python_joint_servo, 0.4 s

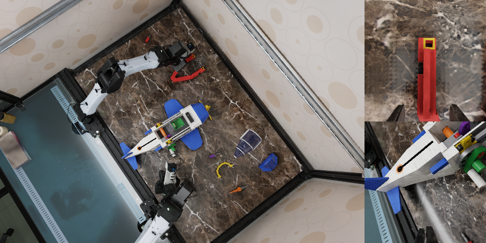R joints 15 56 43 -56 -43 -25, 156 -144 173, 5 73 -68, 75 -48 -46, 3. L joints -5 137 109 -35 -2 -4, 566 264 39, 44 -1 -90, -1 -100 0, 45. Camera 262 -157 1346, 9 12 -99, 81 -59 0
right.servo_j([0.269, 0.980, 0.751, -0.979, -0.752, -0.435])
right.gripper.move(0.003)
left.servo_j([-0.084, 2.386, 1.896, -0.612, -0.028, -0.070])
left.gripper.move(0.045)

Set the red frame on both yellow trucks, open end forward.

right.gripper.move(0.002)
left.servo_j([-0.084, 2.429, 1.920, -0.572, -0.036, -0.065])
